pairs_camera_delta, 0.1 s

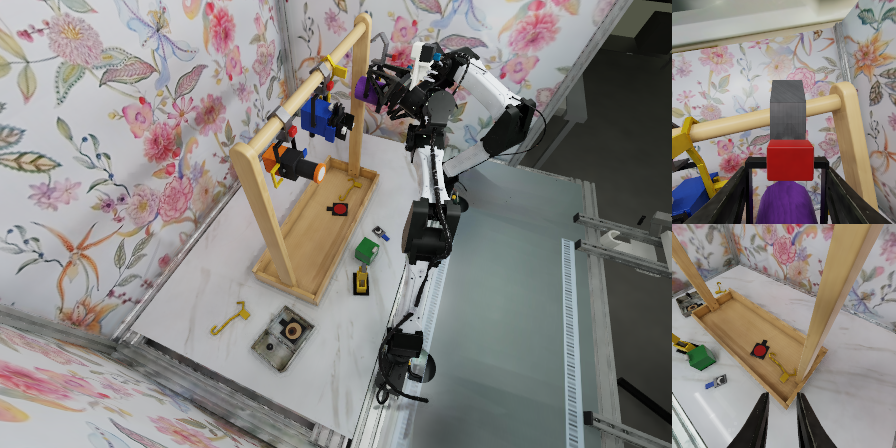R 180 -351 921, -82 49 29, -27 -78 56, 24. L 102 -372 703, -77 -63 -2, 47 -60 65, 64. Camera 883, -1 -56 -83

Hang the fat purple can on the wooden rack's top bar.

R: position x=+0 y=+0 z=+0 grip=-1 | L: position x=-19 y=+11 z=-22 rotation rx=+8.4 ry=+2.4 rz=-5.8 grip=-12
